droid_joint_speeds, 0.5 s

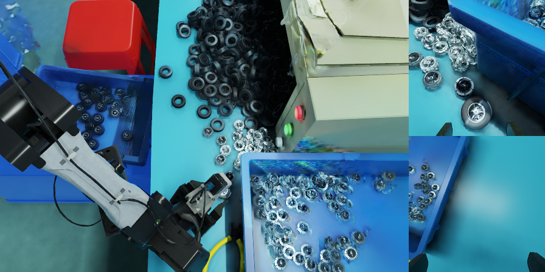R joints -13 77 99 -84 -6 -10, 278 -277 316, 47 0 -88, -2 -100 -2, 92. L joints -61 79 23 -16 -54 -69, 221 117 53, 79 24 -56, 30 -95 1, 49. Camera 142 -8 744, 14 36 -92, 93 -37 0

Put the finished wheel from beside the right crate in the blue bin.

[0.00, 0.00, 0.00, 0.00, 0.00, 0.00, 0.00, 0.14, 0.19, -0.11, 0.48, 0.05, 0.21, 0.47]
